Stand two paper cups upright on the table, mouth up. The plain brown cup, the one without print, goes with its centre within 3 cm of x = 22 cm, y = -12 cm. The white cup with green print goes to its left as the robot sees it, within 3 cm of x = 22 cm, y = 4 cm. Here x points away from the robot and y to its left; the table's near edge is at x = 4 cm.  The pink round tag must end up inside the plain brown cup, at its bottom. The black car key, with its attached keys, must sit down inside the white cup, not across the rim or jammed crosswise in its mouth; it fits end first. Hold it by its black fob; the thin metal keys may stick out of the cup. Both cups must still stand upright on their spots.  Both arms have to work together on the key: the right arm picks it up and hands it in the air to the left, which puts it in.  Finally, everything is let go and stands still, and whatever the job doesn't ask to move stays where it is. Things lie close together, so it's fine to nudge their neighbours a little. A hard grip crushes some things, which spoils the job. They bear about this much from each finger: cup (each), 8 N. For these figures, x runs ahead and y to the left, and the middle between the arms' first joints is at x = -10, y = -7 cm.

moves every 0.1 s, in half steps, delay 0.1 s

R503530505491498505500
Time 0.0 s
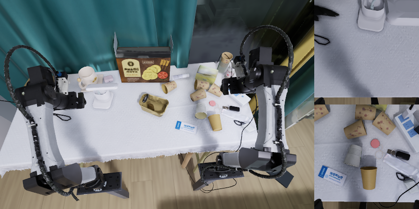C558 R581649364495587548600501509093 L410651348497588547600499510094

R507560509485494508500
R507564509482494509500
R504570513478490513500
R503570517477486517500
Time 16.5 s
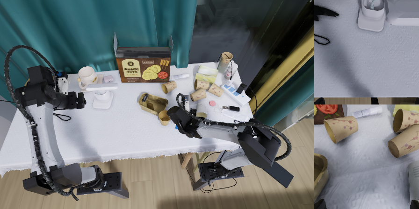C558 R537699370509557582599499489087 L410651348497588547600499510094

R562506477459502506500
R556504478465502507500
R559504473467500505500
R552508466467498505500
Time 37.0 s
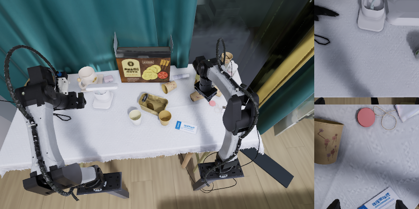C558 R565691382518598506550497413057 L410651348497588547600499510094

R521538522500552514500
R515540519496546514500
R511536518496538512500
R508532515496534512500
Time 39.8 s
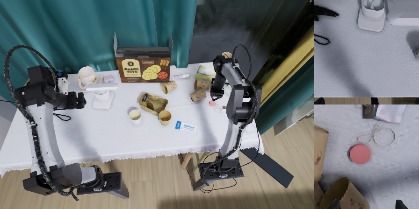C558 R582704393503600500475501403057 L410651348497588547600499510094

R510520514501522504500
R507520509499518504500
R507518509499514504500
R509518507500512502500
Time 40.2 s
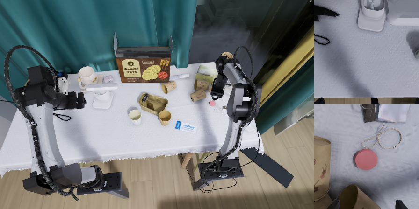C558 R583707395501600500465500406057 L410651348497588547600499510094

R509516507500512502500
R507516507500512502500
R505514505500508502500
R502510502
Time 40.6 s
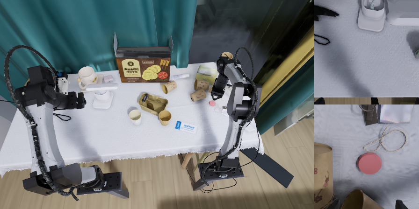C558 R585709396500600500461501408057 L410651348497588547600499510094

R500506500
R498504498
R499504496
R499504496
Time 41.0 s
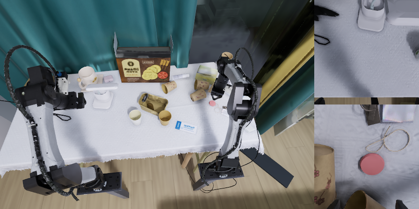C558 R585710397500600501459501409057 L410651348497588547600499510094

R499504496
R499504496
R501504496
R501504496
R501504496
R501504496
R501504496
R501504496
R499502496
R501502496
R502530500502500500500
R501552504504500501500
R503554509506500501500
R502546514508500499500
R503538517508500499500
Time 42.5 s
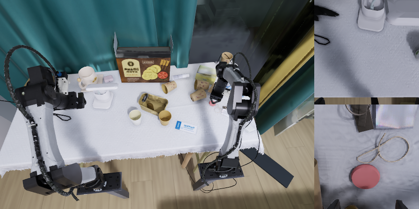C558 R585718395499600499459499409057 L410651348497588547600499510094

R502534512506500499500
R502532510
R501526508
R501514508
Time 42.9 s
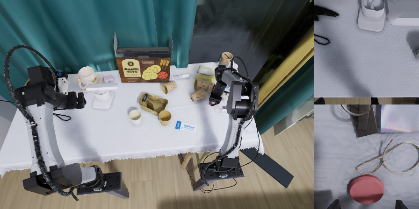C558 R585724395500600499459499409057 L410651348497588547600499510094

R501512508
R501512508502500500500
R501516504
R502518502
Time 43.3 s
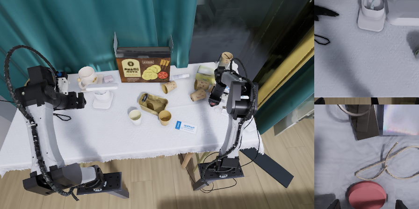C558 R585726395499600500459499409057 L410651348497588547600499510094

R502514502
R501508504
R501504506
R501500506
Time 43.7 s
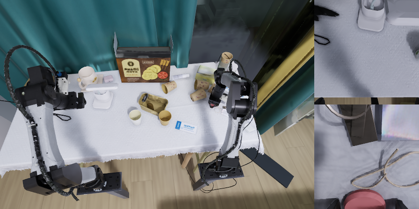C558 R585728395499600500459499409057 L410651348497588547600499510094

R501500506
R499500504500500500495
R499500504500500500495
R501500504502500498492
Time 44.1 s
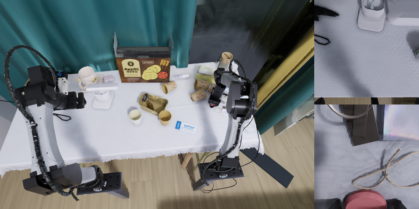C558 R585728395499600500459499409054 L410651348497588547600499510094

R499498504500500500492
R500498502500500500492
R500498502500500500492
R500498502500500500492
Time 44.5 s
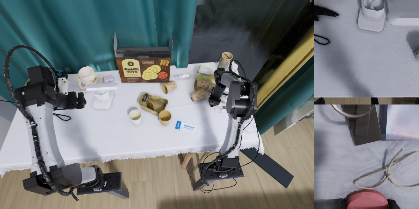C558 R585728395499600500459500409042 L410651348497588547600499510094

R500498500500500500492
R500498500500500500492
R500498500500500500495
R500498500500500500506
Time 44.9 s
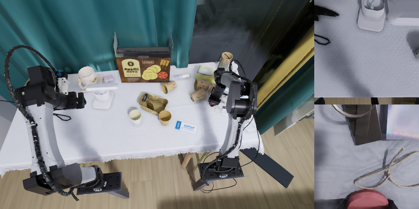C558 R585728395499600500459500409041 L410651348497588547600499510094

hold
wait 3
R500472500 L529508507499502494500
R500446500 L557514513498502490500
R498432500 L572520515496502485500
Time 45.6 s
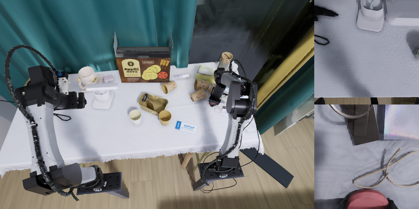C558 R585726395499600499459499409041 L414651349499589546600497507094

R490420486503494505500 L576522518495498481500
R480412471505490509500 L576520520495496479500
R474400461508486513500 L581522523496496477500
R479418468508486511500 L564520520495494479500
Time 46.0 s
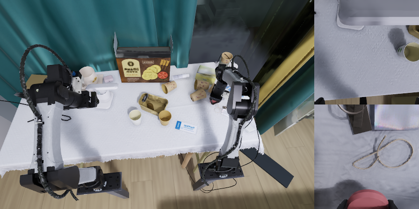C558 R584719394497600499460498409041 L425654351507589544599490504094

R470430461506482513500 L566522520494494477495
R461440451503480517500 L574520522494496473495
R454436444503476519500 L589524524492500470492
R462442456505480517500 L572520519494500475492
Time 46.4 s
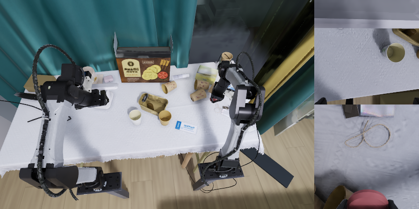C558 R580708388489599501466497406041 L438657353518589541598479504087

R456442459507478517500 L572518521494498473492
R446446457507476519500 L578518520494498471492
R437446450507474521500 L592522523493502467492
R446452459507478517500 L574520520492500472492
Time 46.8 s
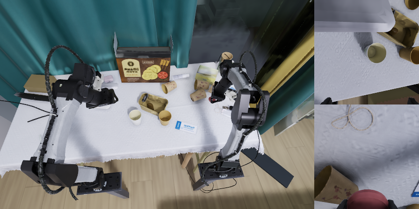C558 R574700383481598502474497403041 L449660356529588538595468503075

R443454463507478519500 L576518522492500472492
R439456462507476521500 L581516523492500470492
R430456459506472523500 L596520523491504466492
R441462464507478519500 L576518520492502470492
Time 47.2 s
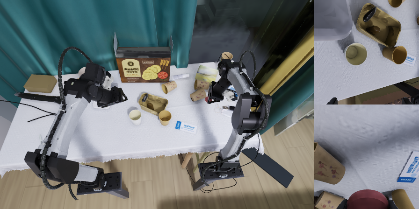C558 R567695379472596502483497401041 L460662358540585535590456503064

R439462466509478520500 L576516520492502470492
R432466467509476522500 L582514521495502469492
R422464466508474524500 L598518521493504467492
R436468472509478520500 L578516518492504472492
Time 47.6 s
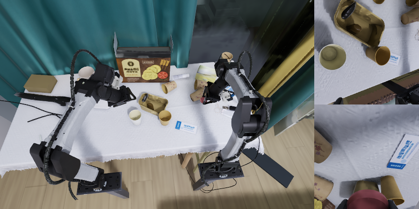C558 R558691376464593500493498400041 L471665361551580531584445503053

R433470475509478522500 L578516520492502472492
R427474476511478522500 L581514523494502471492
R413474476510476524500 L596518523493504469492
R428476481511480522500 L578516518494504475492
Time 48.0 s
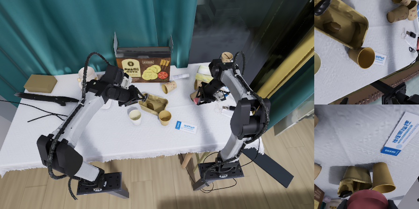C558 R550689374457590498501498400041 L481668363560575528578437503043

R427478490513482522500 L578516520494502475492
R423482498515482523500 L580514521496502473495
R415486499515480523500 L586518520496504473500
R423488498511484522500 L576518518496504477500
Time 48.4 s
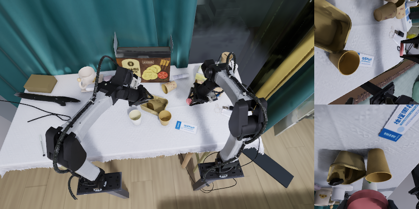C558 R537687372449586496512502401041 L494671366569568525570428504034

R439494505509488518500 L564514518495502481500
R448500508506492515500 L554510515499502484500
R454504509504494513500 L549510512498502486500
R458502510504494513500 L543510509498502488500
